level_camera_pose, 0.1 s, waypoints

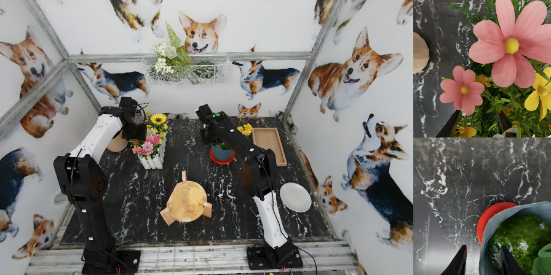R 23 669 539, -2 92 39, 99 -3 12, 40. L -326 643 536, -1 94 34, 100 0 5, 39. Camera 794, 0 77 64, 100 0 0
R506667385498592539599497512040 L418661384499594534600500505039

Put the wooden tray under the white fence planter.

R506668385498592538599497513040 L418661384499594535600500504040
